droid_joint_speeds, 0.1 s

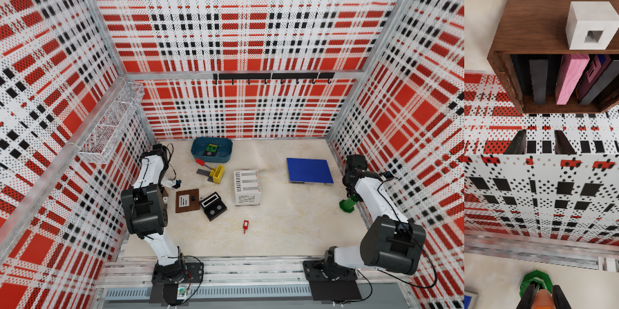R joints -16 79 59 -46 42 57, 260 -494 171, 13 -73 -67, -99 -15 -2, 14. L joints 13 102 83 -66 -31 98, 317 460 133, -3 50 -86, -100 -10 -2, 24. Camera -138 87 896, 65 -1 -76, -1 -100 0

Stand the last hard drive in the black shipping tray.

[0.00, 0.01, -0.10, 0.07, 0.03, -0.01, 1.00, 0.00, 0.00, 0.00, 0.00, 0.00, 0.00, 0.75]
